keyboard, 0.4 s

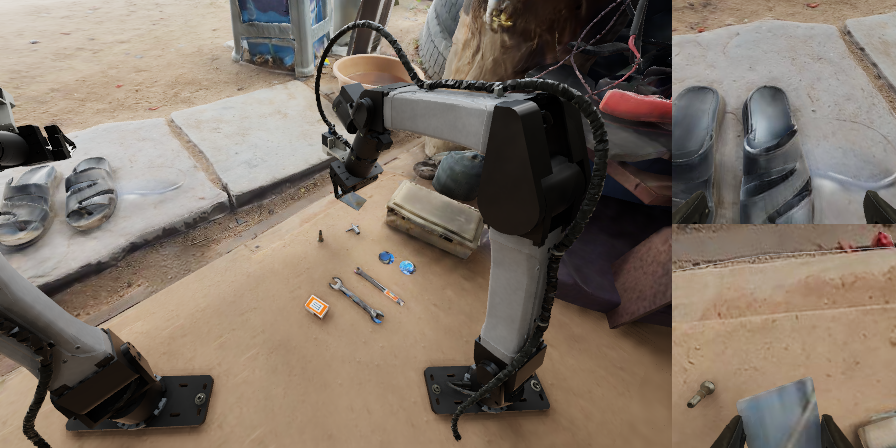R 47 443 488, -19 96 21, 80 3 60, 45. L -578 367 492, -23 59 77, 94 -8 34, 93. Camera 541, 4 75 66, 100 -5 0

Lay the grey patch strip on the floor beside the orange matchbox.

R> a56 f10 s70 x2
